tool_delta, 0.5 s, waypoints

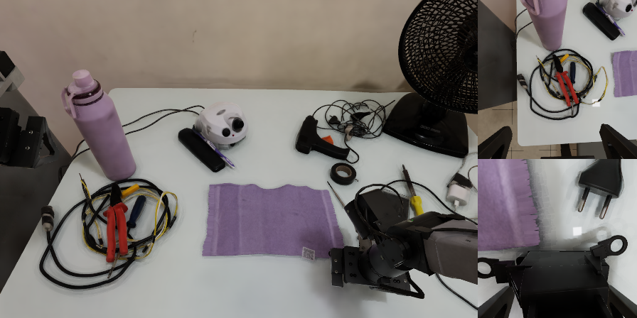R 244 617 241, 1 98 18, 99 2 -13, 92. L -319 319 308, 4 87 48, 100 -1 -5, 92. Camera 637, 0 74 68, 100 0 0

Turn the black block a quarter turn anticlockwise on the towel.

R510504503497506503501 L500500500
